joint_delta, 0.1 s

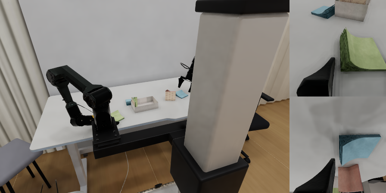R joints -18 149 -101 26 66 37, 403 -340 57, -17 47 -87, -94 -33 0, 99. L joints 36 161 -45 88 -64 28, 245 252 9, 40 -80 -45, -89 -45 0, 99. Camera -637 305 638, 84 -26 -48, -30 -95 -2

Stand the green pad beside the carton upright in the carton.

R500500500500500500501 L500501499500499500461
